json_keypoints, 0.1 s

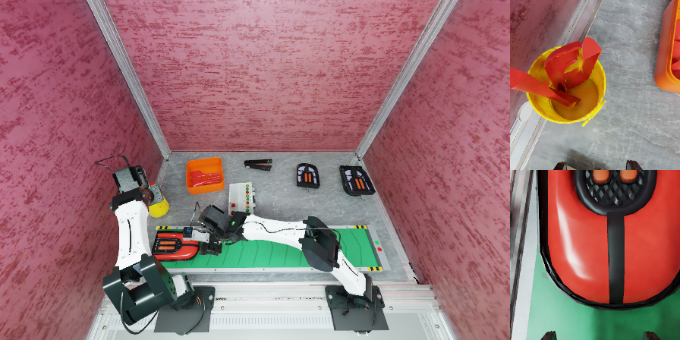R 160 256 97, -6 61 -79, 100 4 -5, 50. L 315 458 209, 57 23 -79, 40 -91 3, 36. Camera -120 67 892, 64 -1 -77, -1 -100 1
{"right": {"points": [167.2, 182.4, 191.4, 124.7, 254.4, 98.5, 194.8, 257.4, 95.2]}, "left": {"points": [246.3, 430.1, 303.9, 326.1, 432.2, 210.1, 303.6, 483.1, 208.7]}}

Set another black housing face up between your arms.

{"right": {"points": [178.3, 178.6, 211.6, 143.2, 255.7, 119.6, 213.6, 255.5, 119.5]}, "left": {"points": [247.4, 442.9, 298.5, 324.9, 454.9, 203.8, 298.2, 502.2, 203.5]}}
